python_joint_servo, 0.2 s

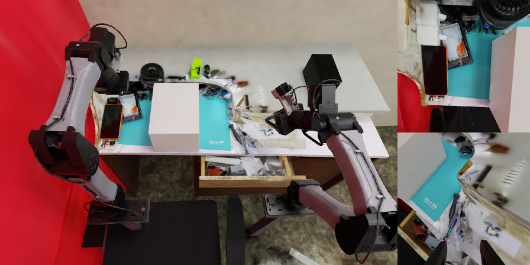R joints 1 51 51 -50 -24 -21, 243 -228 200, 56 44 -71, 54 -83 -9, 38. L joints -5 91 99 -78 0 -3, 344 286 235, 33 -1 -94, -3 -100 0, 0. Camera -191 45 861, 50 -3 -86, -4 -100 1
right.servo_j([0.023, 0.893, 0.893, -0.879, -0.423, -0.358])
right.gripper.move(0.038)
left.servo_j([-0.090, 1.592, 1.723, -1.353, -0.008, -0.057])
left.gripper.move(0.000)

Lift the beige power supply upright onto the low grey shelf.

right.servo_j([0.114, 0.850, 0.774, -0.656, -0.485, -0.374])
right.gripper.move(0.037)
left.servo_j([-0.130, 1.651, 1.760, -1.321, -0.029, -0.119])
